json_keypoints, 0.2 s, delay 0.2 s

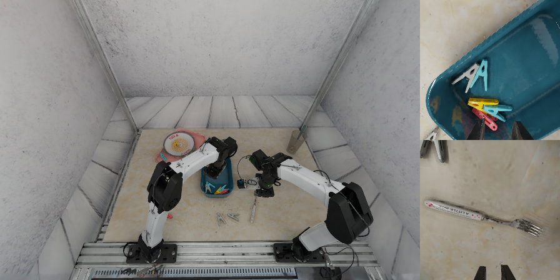R 220 -165 108, -1 6 -100, 100 -5 -1, 15. L 316 46 125, 16 10 -98, 81 -59 7, 23. Camera -139 59 879, 67 0 -74, 0 -100 -1
{"right": {"points": [221.3, -171.3, 228.0, 203.0, -163.7, 108.3, 237.9, -165.4, 108.0]}, "left": {"points": [296.6, 34.7, 242.8, 332.9, 33.7, 126.4, 298.4, 58.7, 123.3]}}

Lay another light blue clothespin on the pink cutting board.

{"right": {"points": [241.7, -206.8, 240.8, 224.6, -196.9, 121.2, 258.9, -196.8, 121.2]}, "left": {"points": [282.6, 15.3, 204.3, 312.6, 24.2, 86.5, 276.6, 47.3, 86.8]}}
